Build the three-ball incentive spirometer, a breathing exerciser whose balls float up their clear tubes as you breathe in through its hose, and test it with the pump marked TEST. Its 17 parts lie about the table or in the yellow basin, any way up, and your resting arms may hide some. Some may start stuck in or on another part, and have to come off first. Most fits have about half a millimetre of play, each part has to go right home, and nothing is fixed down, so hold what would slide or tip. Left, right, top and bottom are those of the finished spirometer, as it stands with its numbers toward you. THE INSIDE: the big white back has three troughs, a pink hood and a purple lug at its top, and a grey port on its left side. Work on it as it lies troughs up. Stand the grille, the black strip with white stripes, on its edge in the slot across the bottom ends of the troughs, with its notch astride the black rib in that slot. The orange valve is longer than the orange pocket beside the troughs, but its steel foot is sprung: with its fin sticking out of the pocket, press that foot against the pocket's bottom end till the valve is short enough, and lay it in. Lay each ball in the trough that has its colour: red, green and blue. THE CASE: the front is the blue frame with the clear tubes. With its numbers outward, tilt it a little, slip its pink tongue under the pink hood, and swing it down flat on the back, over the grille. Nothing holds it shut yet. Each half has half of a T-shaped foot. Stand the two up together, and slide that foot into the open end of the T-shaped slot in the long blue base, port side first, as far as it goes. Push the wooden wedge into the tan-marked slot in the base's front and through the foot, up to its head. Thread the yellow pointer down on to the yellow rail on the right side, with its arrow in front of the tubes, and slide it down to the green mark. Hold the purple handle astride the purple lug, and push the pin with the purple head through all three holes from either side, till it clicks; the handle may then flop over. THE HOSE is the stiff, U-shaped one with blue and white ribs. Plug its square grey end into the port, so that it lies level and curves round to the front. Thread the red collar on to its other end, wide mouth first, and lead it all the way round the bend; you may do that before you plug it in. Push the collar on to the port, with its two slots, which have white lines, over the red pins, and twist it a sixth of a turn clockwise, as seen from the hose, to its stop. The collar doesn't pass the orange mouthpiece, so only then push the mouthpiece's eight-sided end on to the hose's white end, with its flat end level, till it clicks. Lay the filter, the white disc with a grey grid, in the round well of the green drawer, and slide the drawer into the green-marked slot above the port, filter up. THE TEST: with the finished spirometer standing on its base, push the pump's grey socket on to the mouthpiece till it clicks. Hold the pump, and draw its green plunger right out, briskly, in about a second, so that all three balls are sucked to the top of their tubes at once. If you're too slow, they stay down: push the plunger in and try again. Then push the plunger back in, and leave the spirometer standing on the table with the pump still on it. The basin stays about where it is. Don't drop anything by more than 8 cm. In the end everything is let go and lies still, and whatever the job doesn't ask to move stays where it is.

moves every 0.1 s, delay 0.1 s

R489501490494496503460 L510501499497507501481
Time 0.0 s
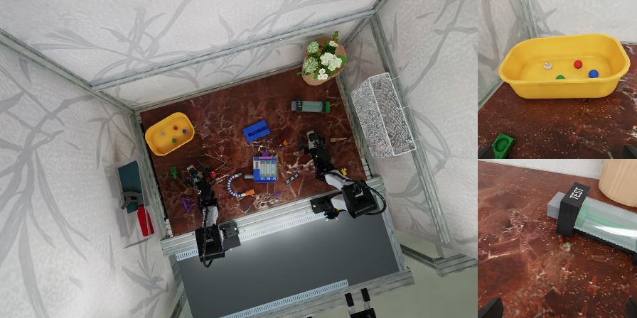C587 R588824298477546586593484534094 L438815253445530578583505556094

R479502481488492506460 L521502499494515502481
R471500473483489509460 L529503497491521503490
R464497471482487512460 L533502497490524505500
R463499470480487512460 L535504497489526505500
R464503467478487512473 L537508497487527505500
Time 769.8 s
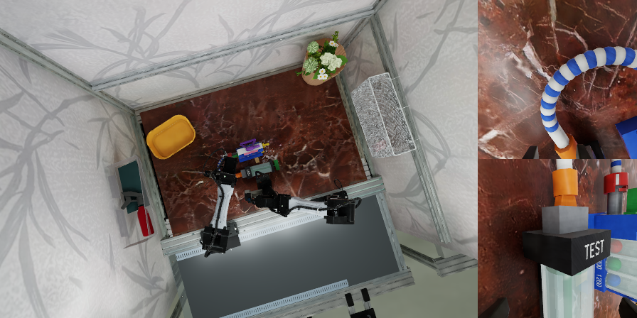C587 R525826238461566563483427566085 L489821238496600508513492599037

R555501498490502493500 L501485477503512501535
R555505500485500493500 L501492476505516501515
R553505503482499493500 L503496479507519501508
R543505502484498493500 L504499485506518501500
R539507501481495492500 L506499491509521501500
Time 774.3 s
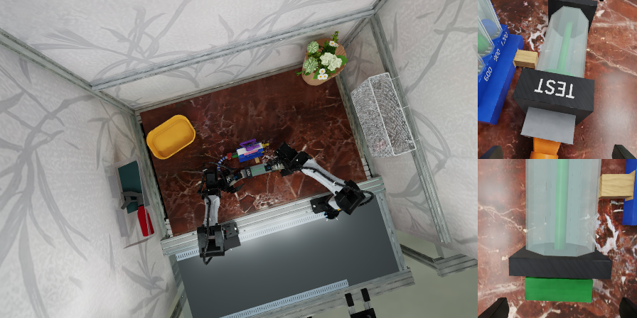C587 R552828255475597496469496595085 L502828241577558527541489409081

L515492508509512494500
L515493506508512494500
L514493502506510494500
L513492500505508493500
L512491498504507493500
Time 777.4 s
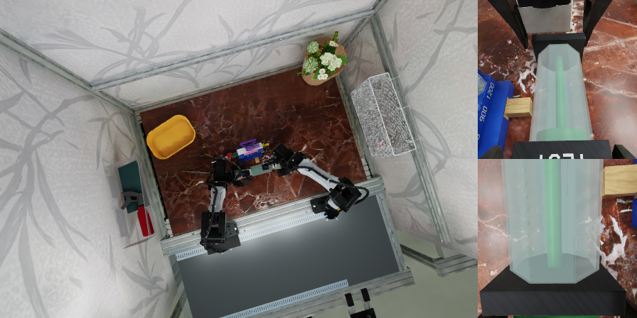C587 R550834255477597497474497597085 L515828248586548519524497403081

R499503495 L498507496497498502500
R499503495 L498507496497498502500
R499503496 L498506497498498502500
R499501498 L499505498
L499503499
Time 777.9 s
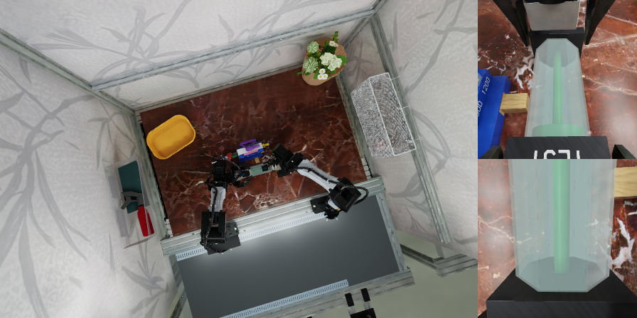C587 R550835254478597496473497596085 L514830247585549519525495403081

hold
hold
R500500500500500500460 L500499501500500500471
R500500500500500500460 L500499500500500500471
R500500500500500500477 L500499500500500500484
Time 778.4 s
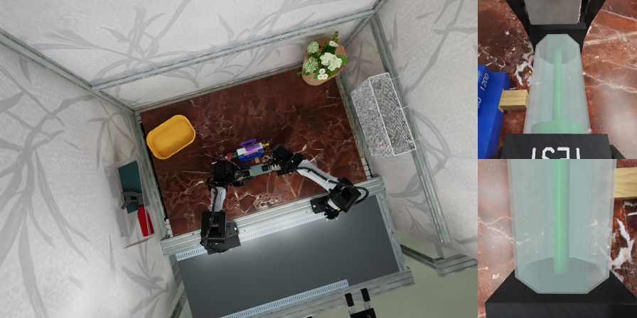C587 R550835254477597497473497596061 L514830247584550520526495404066

R500500500500500500489 L500499500500501500489
R500500500500500500489 L500499500500500500489
R500500500500500500489 L500499500500500500488
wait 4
R515500504
R529500509
R535500509
R545500512
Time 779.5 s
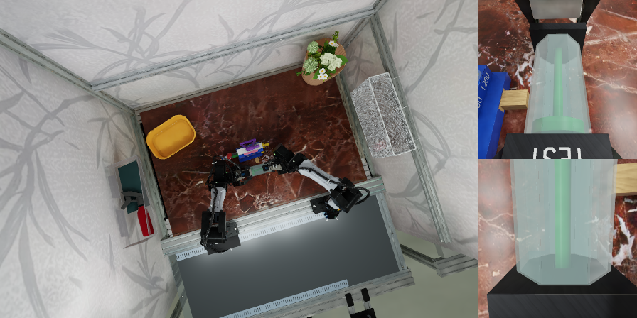C587 R552835254476597496473497596056 L514830247584550520526495404064

R551500514
R550500513
R554499514501500496490
R559499515502500495490 L498500498
R557499514502500494490 L498500498
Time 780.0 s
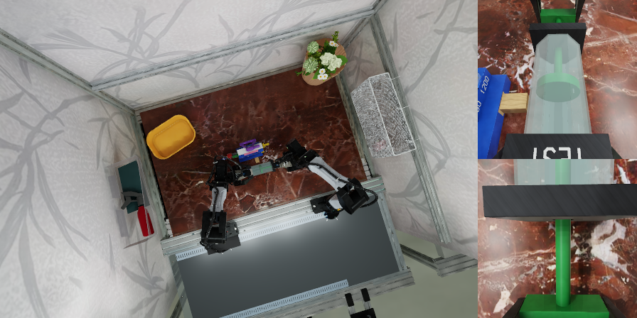C587 R563835257470595494473497596056 L515830248584551520526494404064

R547499511503500492490 L497500497
R537499509503500491490 L496500497
R530499507503501491490 L496500497
R526500506503501491490 L496500497
R509499501503501491490 L497500497
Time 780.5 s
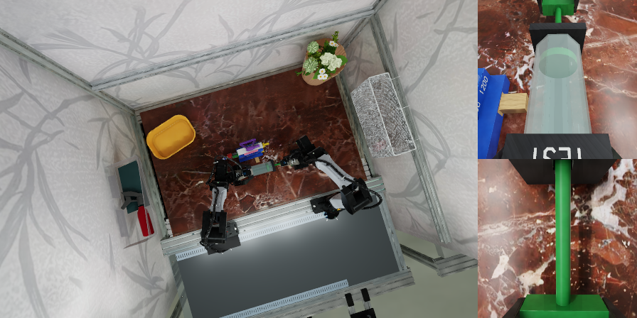C587 R570835259469595493473498596056 L515830248584550520526494404064

R495499497504500492490 L498500498
R480500494504500492490
R471499494504501492490
R468500494503501493490
R465500494502501497490 L503499501
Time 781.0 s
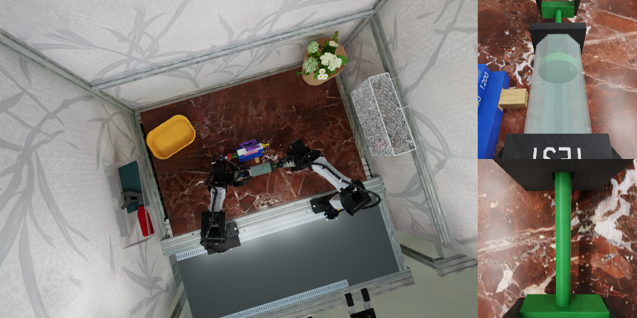C587 R566835257475597496473497596056 L514830247585550519525494403064

R466500493 L503499502
R465500493 L503499502
R464499493499500504490 L503499502
R465499493498500504490 L503499502
R467499494498500505490 L503499502
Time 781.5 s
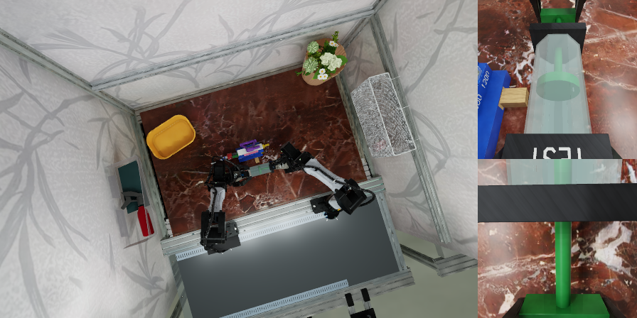C587 R560835256481598498473497596056 L513830246584550520525495403064

R469499494498500505490 L503499502
R470499495499500505490 L503499502
R471499495499500505490 L503499502
R472499495499500505490 L503499502
R473499495499500505490 L502499502
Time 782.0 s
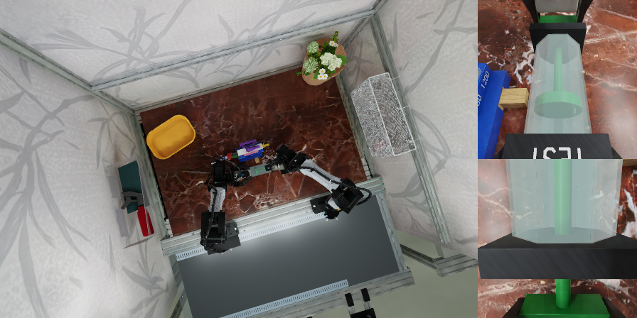C587 R555835254482598498473497596056 L513830246584550520526495403064

R476499496499500505490 L502499502
R478499497499500505490 L501499502
R481499497499500505490 L501499502
R482499498499500505490
R482499498498500505490
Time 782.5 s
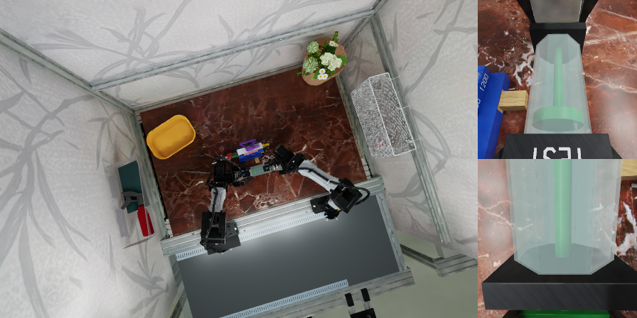C587 R553835254482598498473497596056 L514830247584550519525495403064

R483499498498500505490
R485499499499500505490
R487499499499500505490
R489499500499500505490
R491499500499500504490
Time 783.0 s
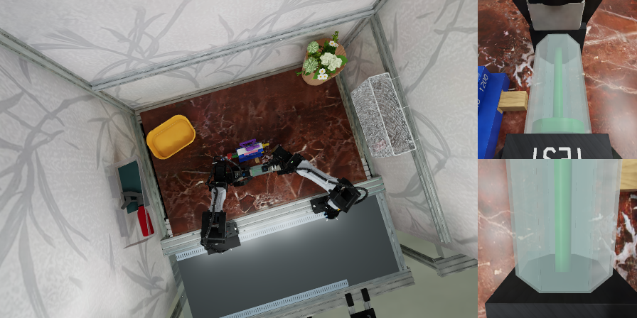C587 R551835253481598498473497596056 L514830247584550519526495403064

R492499500499500504490
R494499501499500504490
R494499501499500504490
R494499501499500504490
R494499501499500504490
R494499501499500504490
R494499501499500504490
R494499501499500504490
R494499501499500504490
R494499501499500504490
R494499501499500504490
R496499501499500502490 L500500500500501499518
R498499501500500501490 L500500500500501499518
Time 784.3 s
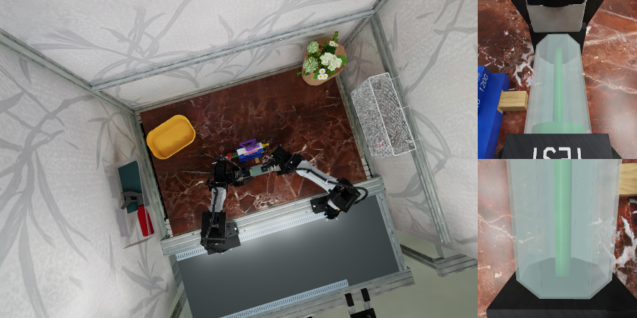C587 R550835253481598498473497596056 L514830247584550519526495403066

R498499500500500501530 L500500500500501499514
R499499500500500501530 L500503497
R503500500500500499521 L500504496
R510500499500500496500 L500504496
R514500498500499494500 L499504496
